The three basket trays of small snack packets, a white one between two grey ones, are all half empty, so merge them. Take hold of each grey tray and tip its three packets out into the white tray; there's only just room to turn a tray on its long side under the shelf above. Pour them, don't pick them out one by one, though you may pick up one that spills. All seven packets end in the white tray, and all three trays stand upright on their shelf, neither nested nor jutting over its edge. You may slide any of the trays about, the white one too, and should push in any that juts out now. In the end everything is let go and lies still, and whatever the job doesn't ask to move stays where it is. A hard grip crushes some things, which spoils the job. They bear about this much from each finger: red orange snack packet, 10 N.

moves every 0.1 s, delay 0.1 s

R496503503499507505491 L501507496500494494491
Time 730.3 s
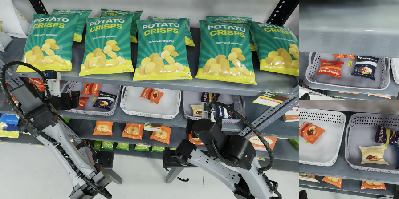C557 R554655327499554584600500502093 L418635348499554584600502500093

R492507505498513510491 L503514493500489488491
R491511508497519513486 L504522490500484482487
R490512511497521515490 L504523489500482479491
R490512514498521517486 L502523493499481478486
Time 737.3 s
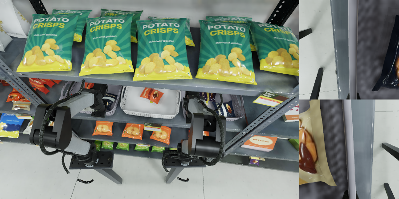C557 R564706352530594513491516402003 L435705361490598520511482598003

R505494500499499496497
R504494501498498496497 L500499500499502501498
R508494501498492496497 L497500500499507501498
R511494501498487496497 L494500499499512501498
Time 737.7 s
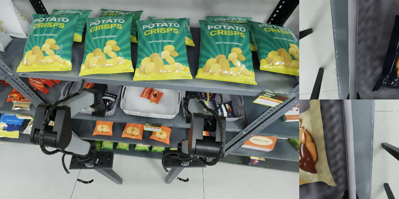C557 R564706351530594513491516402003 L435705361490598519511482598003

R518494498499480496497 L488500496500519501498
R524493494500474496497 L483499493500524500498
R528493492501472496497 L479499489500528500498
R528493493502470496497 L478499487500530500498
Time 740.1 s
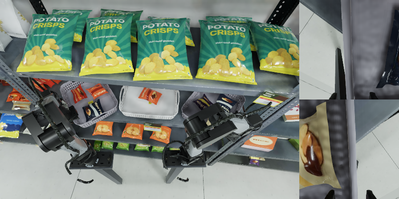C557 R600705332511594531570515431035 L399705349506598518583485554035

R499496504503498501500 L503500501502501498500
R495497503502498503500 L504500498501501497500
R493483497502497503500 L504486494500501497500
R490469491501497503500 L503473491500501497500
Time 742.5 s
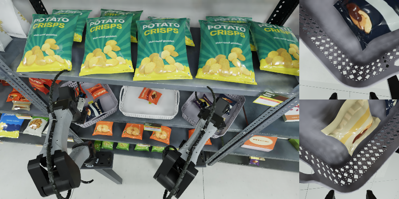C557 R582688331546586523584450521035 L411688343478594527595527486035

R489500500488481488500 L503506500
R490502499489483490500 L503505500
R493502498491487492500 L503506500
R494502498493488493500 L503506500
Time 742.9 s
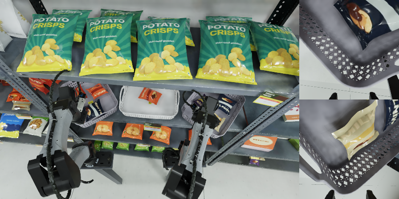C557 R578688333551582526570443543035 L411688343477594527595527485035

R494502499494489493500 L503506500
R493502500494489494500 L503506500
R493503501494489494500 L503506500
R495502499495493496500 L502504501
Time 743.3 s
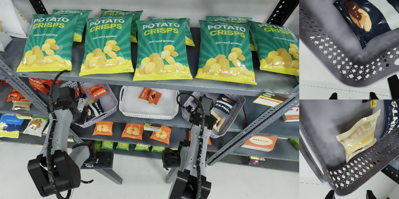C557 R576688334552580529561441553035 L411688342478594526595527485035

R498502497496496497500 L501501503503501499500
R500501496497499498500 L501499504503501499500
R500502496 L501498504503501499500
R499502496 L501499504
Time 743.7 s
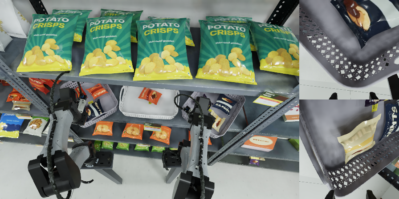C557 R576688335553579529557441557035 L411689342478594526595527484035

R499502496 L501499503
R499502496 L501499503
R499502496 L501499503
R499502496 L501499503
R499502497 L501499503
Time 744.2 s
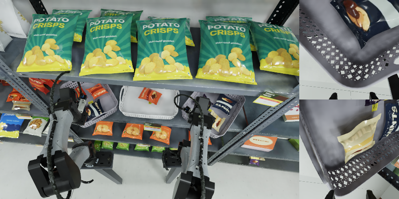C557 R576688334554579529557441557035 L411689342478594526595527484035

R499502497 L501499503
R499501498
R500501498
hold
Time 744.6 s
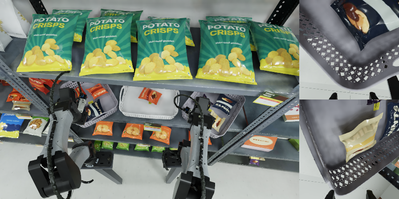C557 R576688334554580528557441558035 L411689343479594528595526484035

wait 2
R497506493493496504500
R494510487487493508500
R495516489484492512500
R496518496484492514500
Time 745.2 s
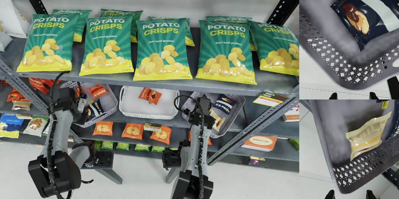C557 R575690331551583523557448564035 L411689343479594528595526484035

R499520505487492515500
R500521512489492515500
R502519514492493514500
R503517516494494513500
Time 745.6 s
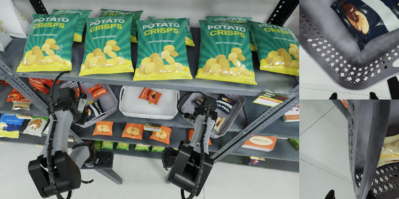C557 R576699328537593506561471574035 L411689343479594528595526484035

R503510514498496510500
R502506513500497507500
R501502509501498504500
R501501506
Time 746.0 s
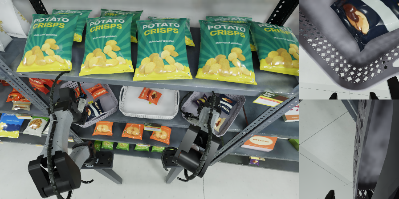C557 R576704331526596501561483578035 L411689343479594528595526484035

R501500503
R501500503
R501500502500500501465
R501500502500500501465
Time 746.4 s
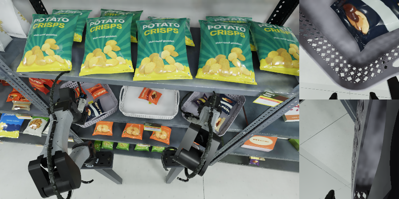C557 R576704331526597501560483578024 L411689343479594528595526484035

R501499502500500501486
hold
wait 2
R499500502
R499500502500500502498
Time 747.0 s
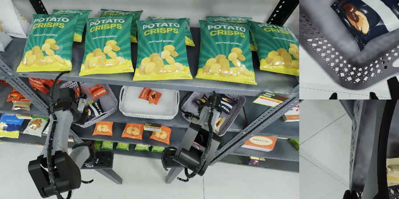C557 R576704332526597502560482578002 L411689343479594528595526484035

R498496505505501502498
R498492508509502502498
R494486506513504506498
R489481506515505509498
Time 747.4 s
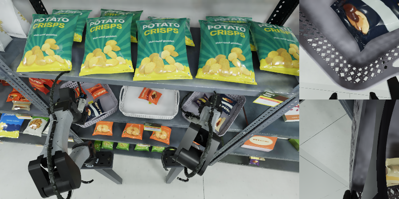C557 R576703331525597503561482577002 L411689343479594528595526484035

R487474506519508512498
R487468509522511512498
R485465513525512511498
R482463517526511509498
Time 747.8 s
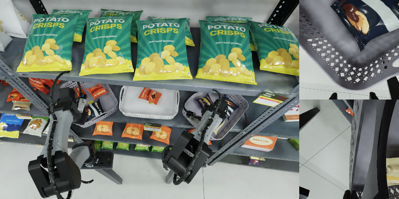C557 R572699328513599511571483568003 L411689343479594528595526484035

R487470520522507505498
R494477520517504503498
R501483519513502501498
R505485519511502499498
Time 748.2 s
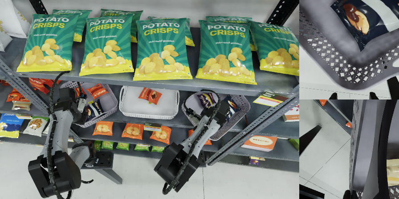C557 R567694328507597521577481561003 L411689343479594528595526484035

R507484519511501497498
R509484520512501496498
R509484520512501496498
R509484521512500496498
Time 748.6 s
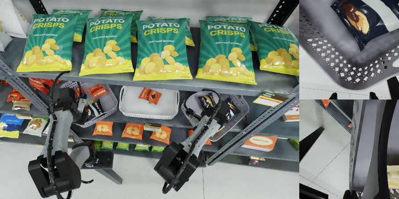C557 R566694327505598521578483560003 L411689343479594528595526484035

R509484520512500495498
R510484520511500495498
R500482520513506497498
R490479520516512499498
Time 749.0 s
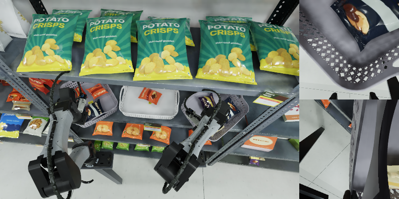C557 R566694327505598521579483560003 L411689343479594528595526484035

R480474522520515499498
R474471522522516499498
R473470522522515501498
R475471522521515502498
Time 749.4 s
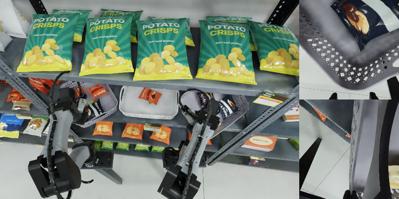C557 R557689330507594533582476552003 L411689343479594528595526484035

R478471521519516504498
R479469522519516504498
R480465523519516504498
R480462525520516504498
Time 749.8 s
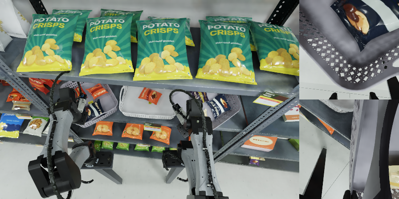C557 R545687331503592538584477549003 L411689343479594528595526484035

R479460526520516504498
R477461526518517505498
R474462527517518504498
R472462528517518505498
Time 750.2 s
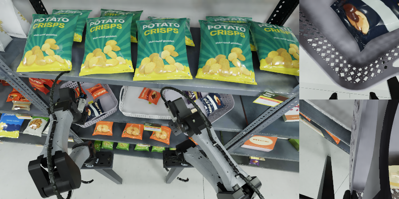C557 R534681333500590543586478547003 L411689343479594528595526484035

R479466526516517504498
R478468526517517504498
R474468526517515504498
R466467526517513503498
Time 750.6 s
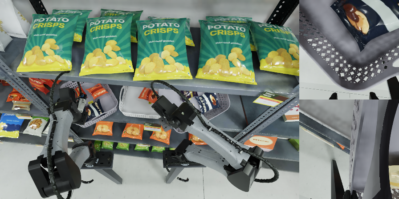C557 R524676335501589545590479539003 L411689343479594528595526484035

R475471525516511503498
R475472525517511503498
R473472525518511503498
R465470525518510503498
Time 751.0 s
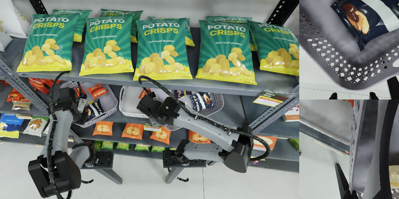C557 R513673338503588547592479534003 L411689343479594528595526484035

R472472524517508502498
R472474526518509503498
R472474527519509503498
R465474529520509502498
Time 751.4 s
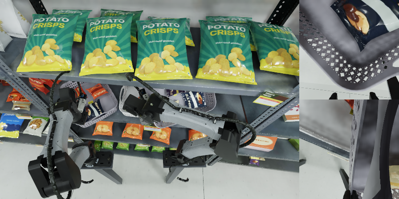C557 R502670341504586550594480528003 L411689343479594528595526484035

R471476526519507502498
R472477528521508502498
R471478530523508502498
R466478533524508501498
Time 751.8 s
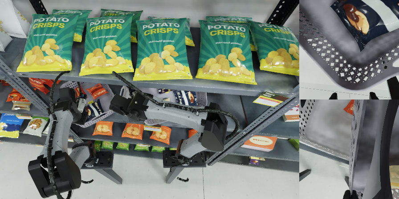C557 R490669345504583556596480522003 L411689343479594528595526484035

R473479529522507501498
R474478532524506501498
R474477535526506501498
R471478539528506500498
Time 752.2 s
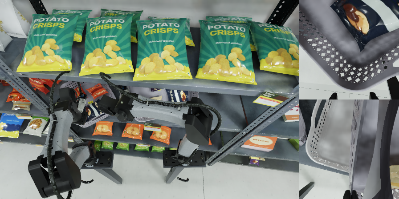C557 R479670351505577564597481515003 L411689343479594528595526484035

R469479543530505499498
R471478545531504499498
R478475542529504498498
R482473546529505499498
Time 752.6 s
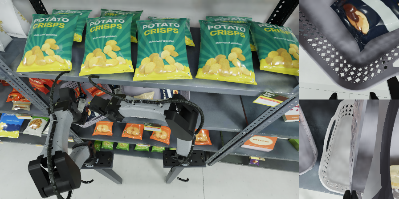C557 R469673360507566575597480510003 L411689343479594528595526484035

R485471550530506499498
R490471547528507499498
R492473549526507498498
R493474550525508498498
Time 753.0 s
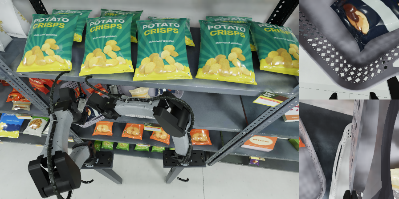C557 R462674371507554584598481505003 L411689343479594528595526484035

R495474545523507498498
R498474547523507498498
R499473547523507500498
R502472545523507500498
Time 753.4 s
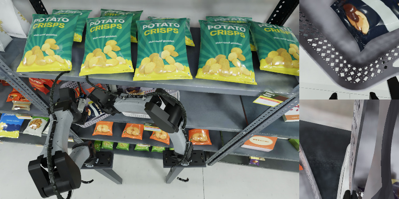C557 R459675384508544589598482501003 L411689343479594528595526484035

R506475541523507499498
R507476532522507498498
R506474525522506499498
R505472520522506500498
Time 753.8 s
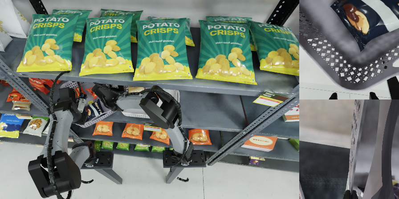C557 R458676395507532595599485497003 L411689343479594528595526484035

R506472516521505500498
R506472514521505500498
R506472512520506501498
R506471510520506502498
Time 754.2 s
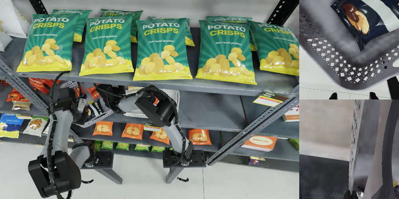C557 R457675400505518598599487497003 L411689343479594528595526484035

R506470508520505503498
R506471507520505503498
R506472507519505504498
R505475507519505504498
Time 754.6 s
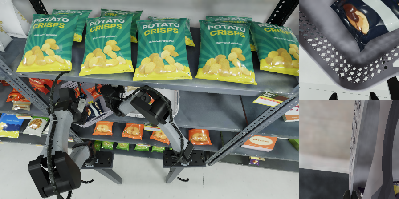C557 R456674403505504600599490496003 L411689343479594528595526484035

R504477507518504504498
R502478508516504505498
R501476508515503506498
R500500500500500500498
